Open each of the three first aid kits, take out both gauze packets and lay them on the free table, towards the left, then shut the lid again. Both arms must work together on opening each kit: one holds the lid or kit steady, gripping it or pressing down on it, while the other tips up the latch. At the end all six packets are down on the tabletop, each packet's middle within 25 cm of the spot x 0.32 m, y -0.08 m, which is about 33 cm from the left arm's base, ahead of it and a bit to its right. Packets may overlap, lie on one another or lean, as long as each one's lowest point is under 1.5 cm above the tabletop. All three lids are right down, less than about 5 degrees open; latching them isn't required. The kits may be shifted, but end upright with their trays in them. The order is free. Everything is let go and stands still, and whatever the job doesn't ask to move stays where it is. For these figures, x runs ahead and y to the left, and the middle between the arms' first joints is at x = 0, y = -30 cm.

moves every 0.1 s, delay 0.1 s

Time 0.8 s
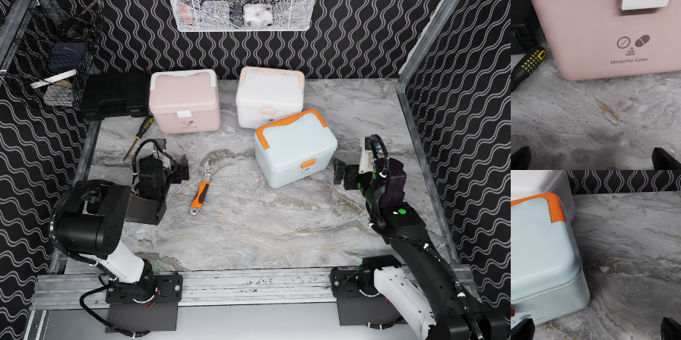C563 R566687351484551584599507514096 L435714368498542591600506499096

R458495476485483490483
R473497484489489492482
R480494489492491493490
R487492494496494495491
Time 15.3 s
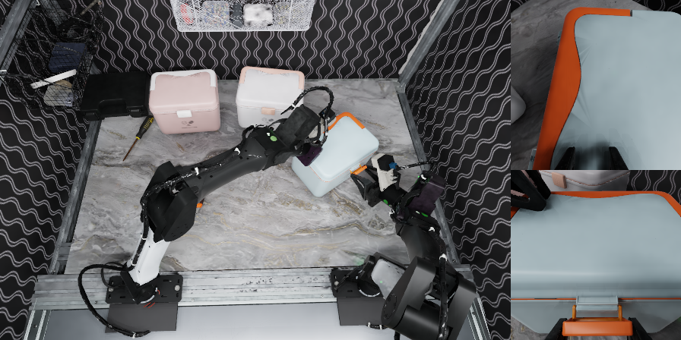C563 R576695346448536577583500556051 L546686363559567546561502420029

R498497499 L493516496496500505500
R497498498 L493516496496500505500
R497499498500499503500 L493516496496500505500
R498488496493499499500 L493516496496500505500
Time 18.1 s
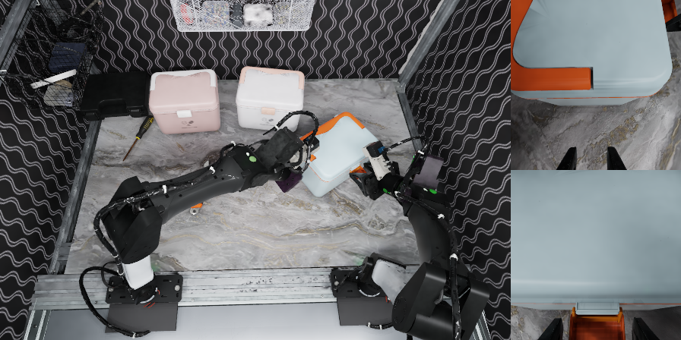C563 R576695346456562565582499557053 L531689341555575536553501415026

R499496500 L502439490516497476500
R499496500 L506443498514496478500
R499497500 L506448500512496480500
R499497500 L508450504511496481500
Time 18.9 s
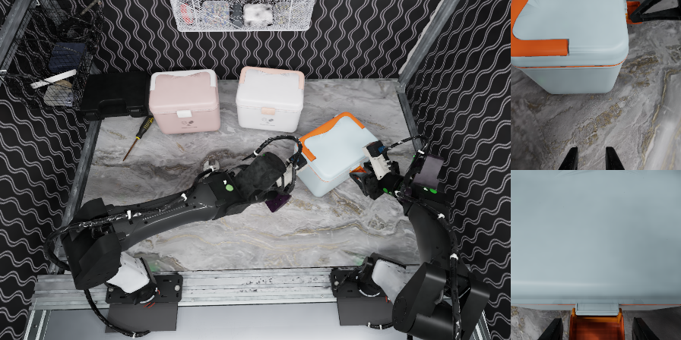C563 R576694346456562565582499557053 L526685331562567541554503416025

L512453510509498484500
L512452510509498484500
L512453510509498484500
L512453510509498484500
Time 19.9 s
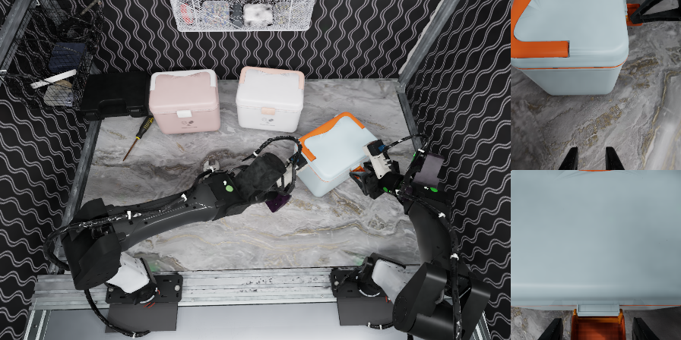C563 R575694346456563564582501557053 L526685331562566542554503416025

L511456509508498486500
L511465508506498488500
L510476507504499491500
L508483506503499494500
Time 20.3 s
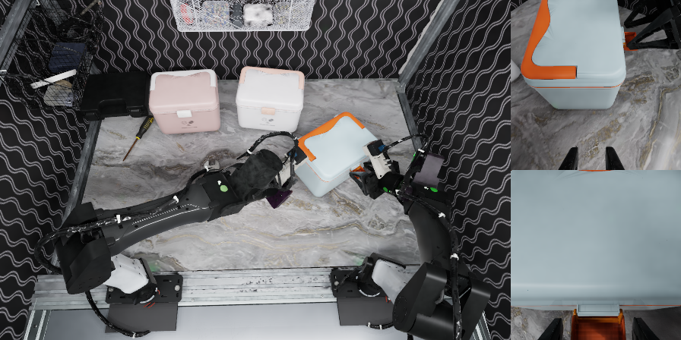C563 R575694346456563564582501557053 L527678332566559546555503417025

L508485505503500495500
L508485505503500495500
L508485505503500495500
L508485505503500495500
L508485505503500495500
L508485505503500495500
L507488504502500495500
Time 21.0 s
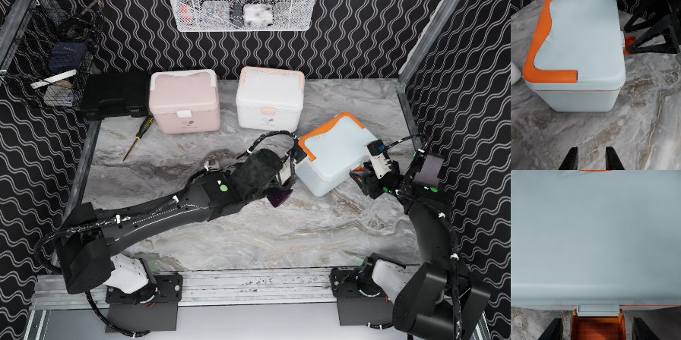C563 R575694346456563564582501557053 L527676332567557547556503417025

L504493503502500497500
L502499501
hold
hold
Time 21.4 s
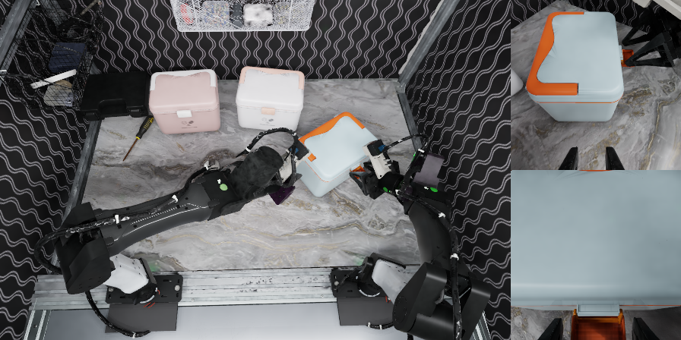C563 R575694346456563564582501557053 L529673333569554548556502417025

L500502500
L500503500
R499499502500500500494 L500503500
R499498504500500500494 L500503500
R498498505 L500503500
R498499506 L500503500
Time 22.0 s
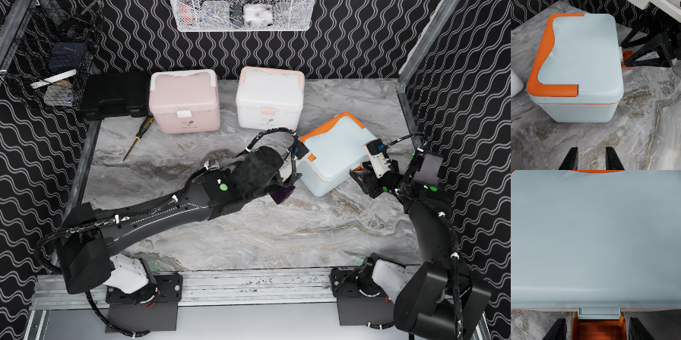C563 R575694347455563564582501557048 L529673333569553548556502417025

R498499506 L500503500
R498499508 L500503500
R500497507 L499503500
R501497506 L500503500
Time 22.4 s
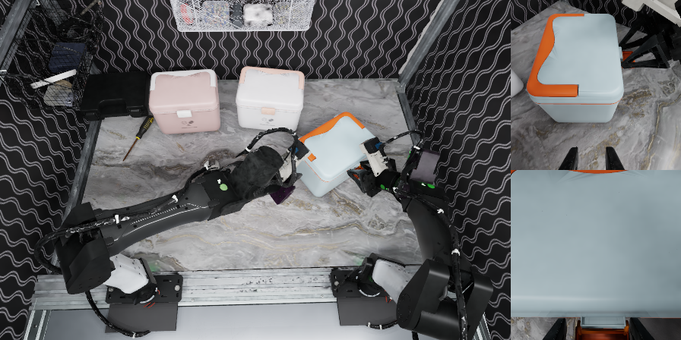C563 R573694348455564562582502557048 L529673333569553548556502417025

R502497504 L500503500
R502497504 L499503500
R502497504 L500503500
R502497504 L500503500
R502497504 L500503500
R502497504 L499503500
R502497504 L500503500
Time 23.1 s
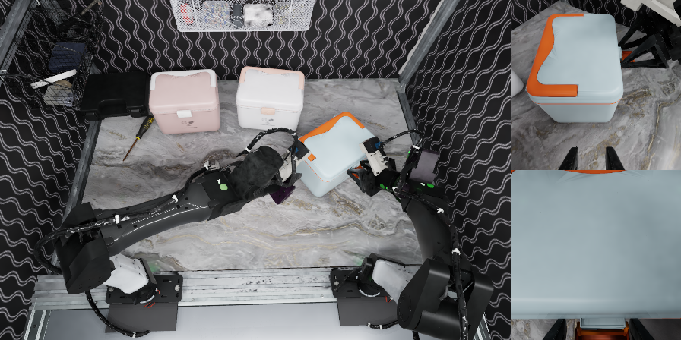C563 R573694348455564563582502557048 L529673333569553548556502417025

R501497503 L500503500
R501498502 L500503500
R501499502 L500503500
R500499501 L499503500
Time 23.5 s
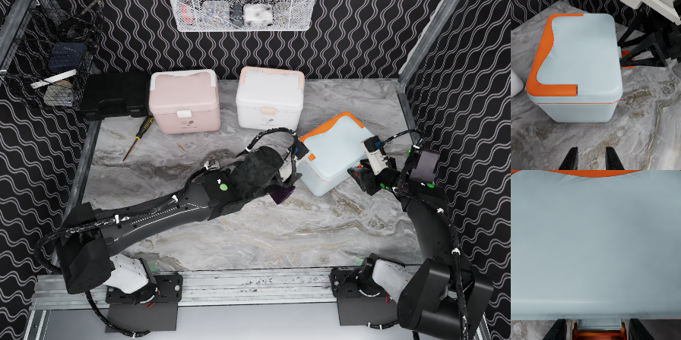C563 R574694349455563564582501557048 L529673333569553548556502417025

L500503500
L499503500
L499503500
L500503500
L500503500
L500503500
L499503500
L500503500
L500503500
L499503500
L500503500
L500503500
R500500500500500500495 L499503500
R500500500500500500495 L499503500
R500500500500500500494 L499503500
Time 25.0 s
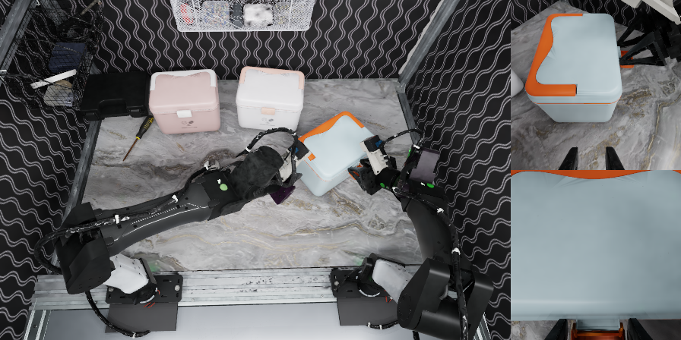C563 R574694349456563564583501556044 L529673333569553548556502417025

R500500499500500500494 L500503500
R500501499499500500494 L500503500
R500501499499500500494 L499503500
R500501499499500500494 L500503500
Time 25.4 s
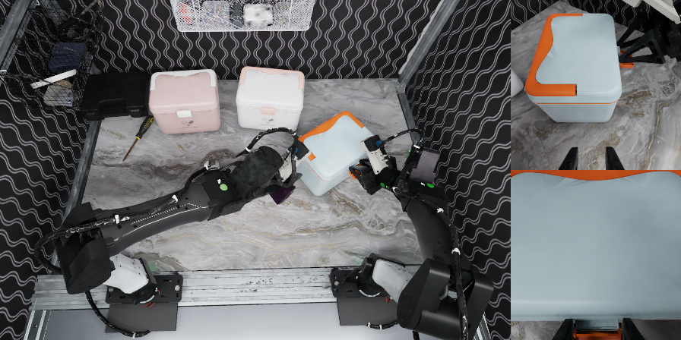C563 R574693349456562564583500556036 L529673333569553548556502417025

R500501498499500500494 L500503500
R500501498499500500494 L500503500
R500501498499500500494 L499503500
R500501498499500500495 L500503500
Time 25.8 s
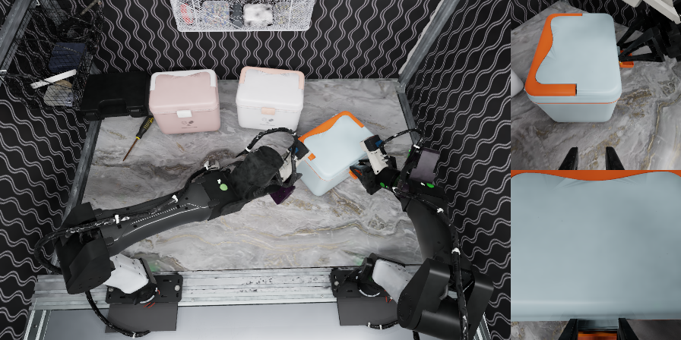C563 R574693349456562564582500557030 L529673333569553548556502417025

R500501498499500500495 L500503500
R500501498499500500507 L500503500
R500501498 L499503500
R500501498 L500503500
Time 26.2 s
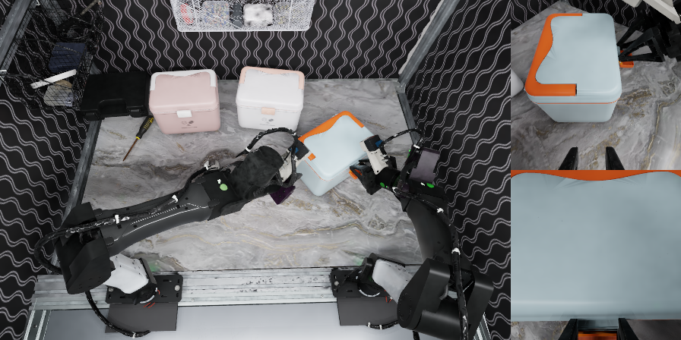C563 R574693349456562564582500557030 L529673333569553548556502417025

R500501498 L500503500
L499503500
R500501498 L499502500
L499502500
L499502500
L499502500
L499502500
L500502500
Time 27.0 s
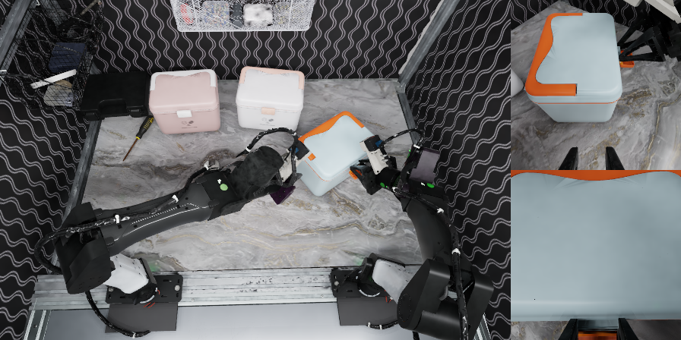C563 R574693349456563564583500556030 L529673333569554548556502417025

L500502499
L500502500
L499502500
L499502500
L500502500
L500502499
L500502499
L499502500
L499502500
L499502500
L500502499
L500502499
L499502500
L499502500
R500496500498500500500 L500502500
R500491500497499500500 L500502499
R500481502496500500500 L500502499
R499474504497500500500 L500502500
R496463508497501500500 L499502500
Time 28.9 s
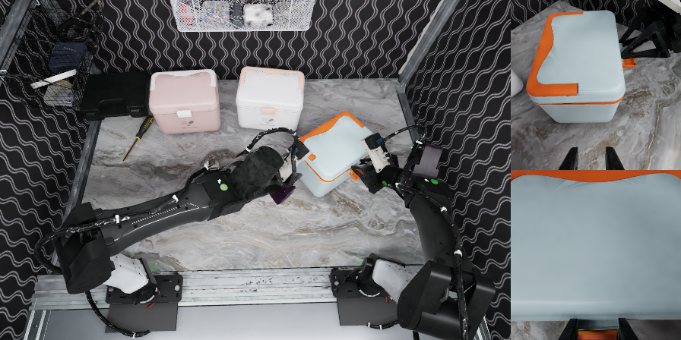C563 R574690348456565562582501557030 L529673333569554548556502417024

R494457511497501499500 L499502500
R490451517496501499500 L500502500
R487449522495501499500 L500502499
R485455526495502499500 L516509504
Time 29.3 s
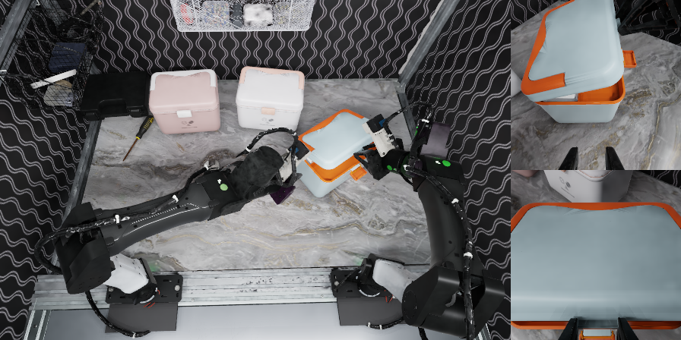C563 R572676352457568559581501558030 L529673333569554548556502417024

R484460529495503499500 L532515510500499499500
R485470527496503499500 L548523518
R486476526497503500500 L555521523501500497500
R490484521498503500500 L549518525502499495500
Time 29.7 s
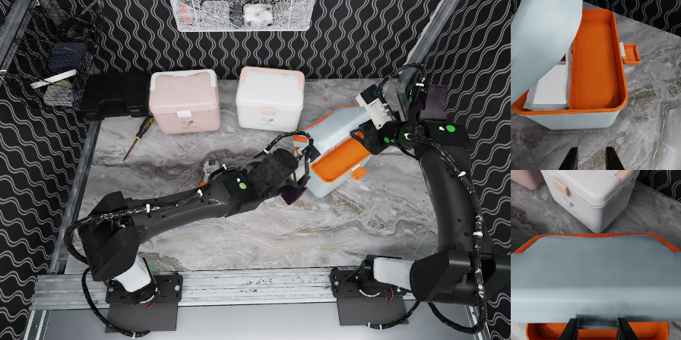C563 R566663359459573555581501559030 L538683337567557547555503417024

R491487519500503501500 L542517525503499494500
R493490516501503501500 L529515518503499494500
R495492515501503502500 L522512514502499495500
R496493514501503502500 L514508509502499496500
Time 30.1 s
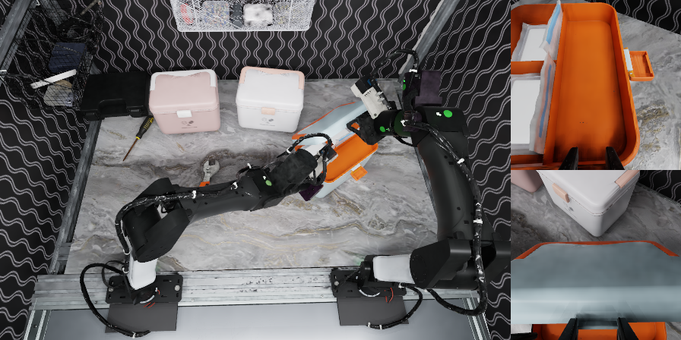C563 R564660362461575553581501558030 L550692343569555548555503417024

R496494514502502502500 L508512506
R496494513502502502500 L503515504
R496494513502502502500 L501518502
R496494513503502502500 L499522501
